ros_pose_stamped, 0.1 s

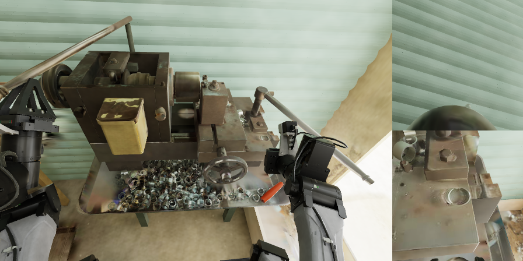R 267 -303 259, 85 -12 -52, -12 -99 3, 29. L 267 280 500, 76 -6 65, -28 -92 25, 23. Camera -80 -4 716, 70 -10 -71, -9 -99 5
right_pose: {position: {x: 0.2670, y: -0.3029, z: 0.2588}, orientation: {x: 0.870, y: -0.046, z: 0.490, w: 0.043}}
right_gripper: {position: 0.0290}
left_pose: {position: {x: 0.2673, y: 0.2801, z: 0.5001}, orientation: {x: 0.418, y: 0.055, z: 0.888, w: 0.186}}
left_gripper: {position: 0.0227}

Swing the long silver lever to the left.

right_pose: {position: {x: 0.2582, y: -0.2989, z: 0.2715}, orientation: {x: 0.861, y: -0.047, z: 0.505, w: 0.034}}
right_gripper: {position: 0.0218}
left_pose: {position: {x: 0.2621, y: 0.2841, z: 0.5173}, orientation: {x: 0.407, y: 0.052, z: 0.883, w: 0.228}}
left_gripper: {position: 0.0220}
